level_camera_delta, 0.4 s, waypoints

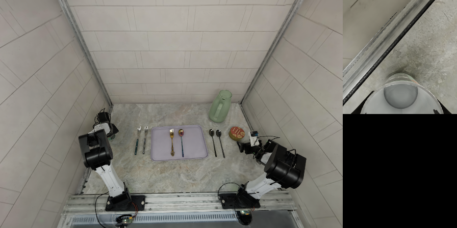R 502 840 468, -17 51 84, -98 -1 -19, 92. L -430 848 533, -31 87 37, 76 0 65, 64. Camera 891, 1 76 65, 100 -1 0

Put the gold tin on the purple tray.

R500512532503504496501 L501449500500500500496
